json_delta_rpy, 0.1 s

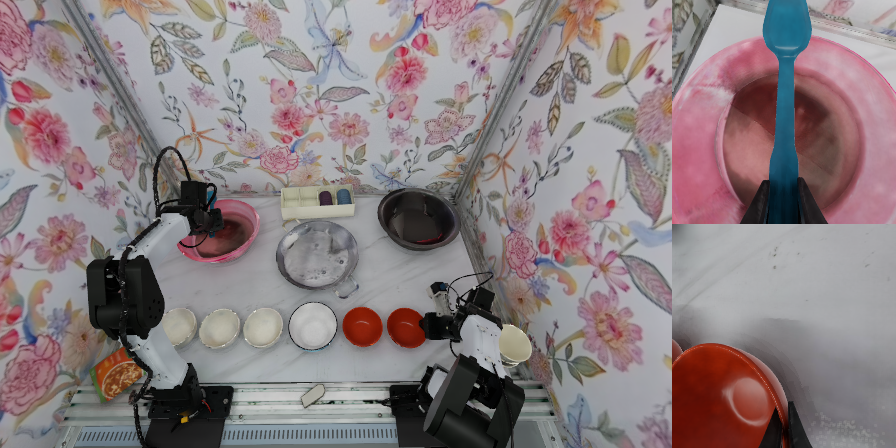R 188 -318 42, 41 37 -84, 13 -93 -35, 6. L 481 339 147, 58 16 -80, 26 -97 0, 19. Camera -125 -64 872, 64 0 -77, -1 -100 0

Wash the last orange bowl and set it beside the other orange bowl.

{"right": {"position": {"x": 0.3, "y": -0.2, "z": -0.1}, "grip": 0.00}, "left": {"grip": 0.00}}
